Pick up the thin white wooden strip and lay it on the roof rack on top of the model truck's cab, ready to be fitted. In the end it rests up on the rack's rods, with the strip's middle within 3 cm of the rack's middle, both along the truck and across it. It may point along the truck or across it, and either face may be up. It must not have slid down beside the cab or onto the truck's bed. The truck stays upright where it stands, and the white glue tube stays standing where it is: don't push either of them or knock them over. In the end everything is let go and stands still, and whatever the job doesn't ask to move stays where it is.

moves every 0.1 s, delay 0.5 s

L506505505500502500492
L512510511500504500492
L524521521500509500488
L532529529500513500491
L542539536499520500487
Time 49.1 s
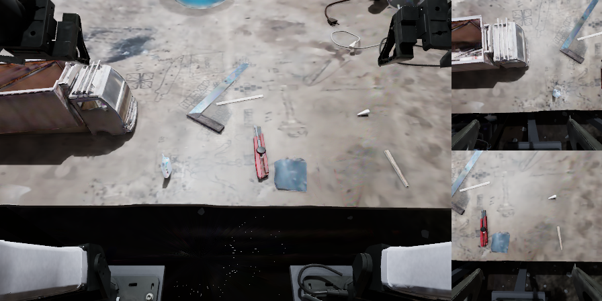C554 R572566338496589545600502505092 L436564338498589547600501502092

L547544539498525500491
L552546540498531500488
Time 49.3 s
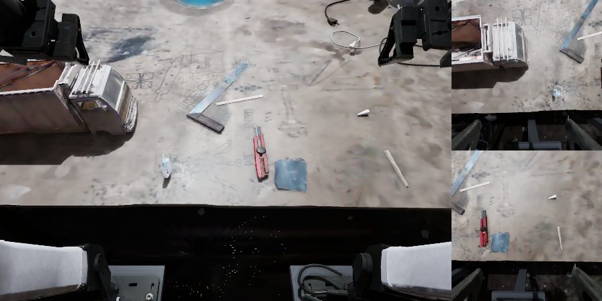C554 R572566338496589545600502505092 L437564339499589547600501500086

L556546540499536499492
L557546540499540499488
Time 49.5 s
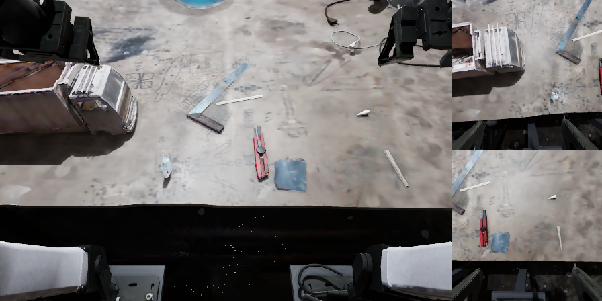C554 R572566338496589545600502505092 L441567343502588548600501494078

L558546539500543498491
L559545540501544498487
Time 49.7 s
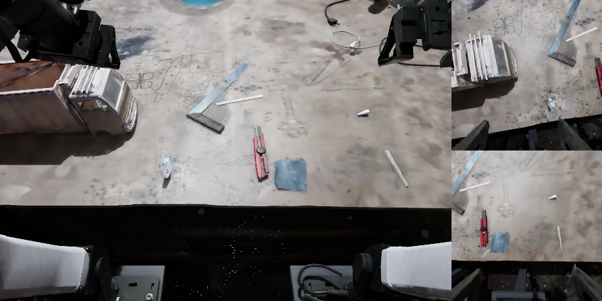C554 R572566338496589545600502505092 L447574350506588548599502485069

L560537544504544497491
L561533545506543496488
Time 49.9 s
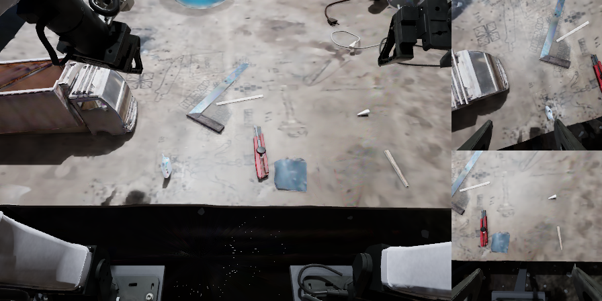C554 R572566338496589545600502505092 L455581358513588545595502470062

L560534545507541495491
L557535542506536495500
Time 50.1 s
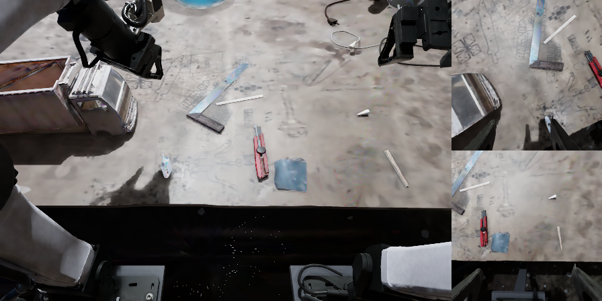C554 R572566338496589545600502505092 L463591365521589539588500453054

L554535539506532495500
L546529531505524495500
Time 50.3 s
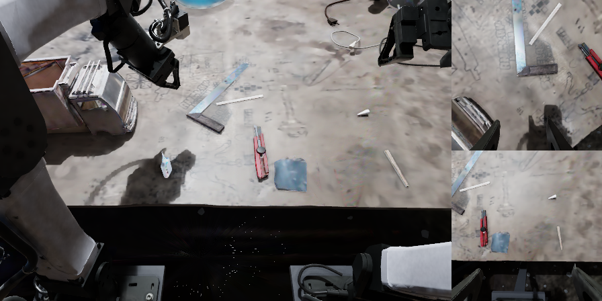C554 R572566338496589545600502505092 L471601372528591531577498436045

L539524526505518495500
L529514518504512496500
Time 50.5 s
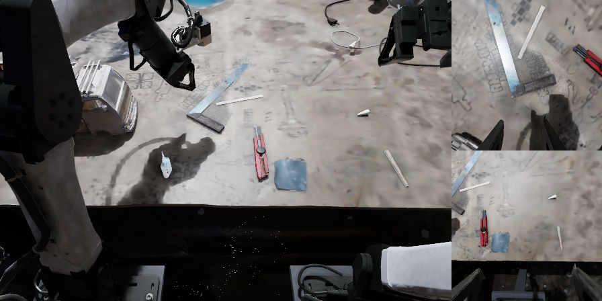C554 R572566338496589545600502505092 L480608380535591524562497422037

L523507514503508496500
L516501508502505496500
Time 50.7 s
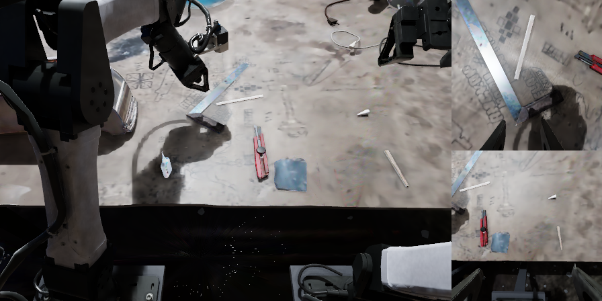C554 R572566338496589545600502505092 L488616387539590519548497412035

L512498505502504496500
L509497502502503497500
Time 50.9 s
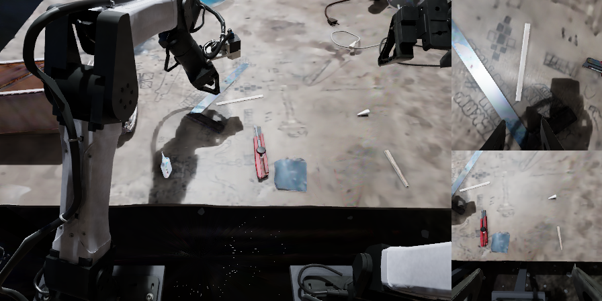C554 R572566338496589545600502505092 L494623392542589515538498408035

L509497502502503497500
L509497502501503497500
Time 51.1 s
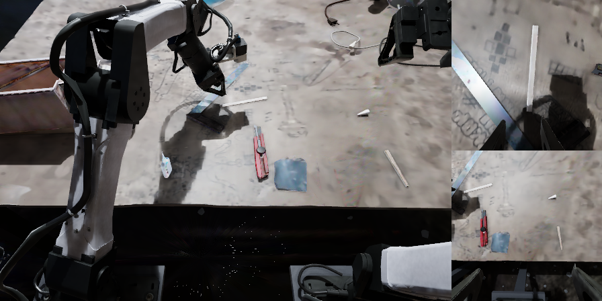C554 R572566338496589545600502505092 L498626395543589514534499406035

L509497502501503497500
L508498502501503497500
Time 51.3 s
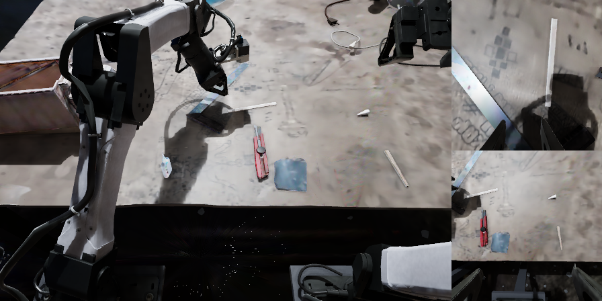C554 R572566338496589545600502505092 L499627396543589514533499406035

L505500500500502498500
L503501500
